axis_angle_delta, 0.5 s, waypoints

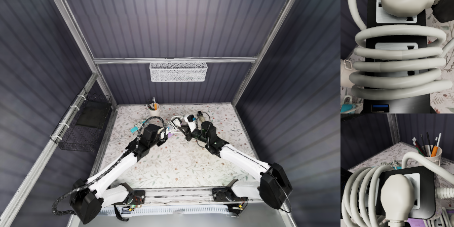R 329 -21 257, 58 77 -25, 76 -63 -17, 11. L 315 84 234, 71 -44 -55, -69 -58 -43, 49. Camera -86 49 912, 63 -1 -78, -2 -100 -1

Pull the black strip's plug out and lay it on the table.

right position: 0.1 -0.2 -0.8; rotation: -0.52 0.77 -0.38 2.0; gripper: 0.0
left position: 0.0 -0.1 -0.1; rotation: -0.71 -0.56 -0.42 6.7; gripper: 4.5
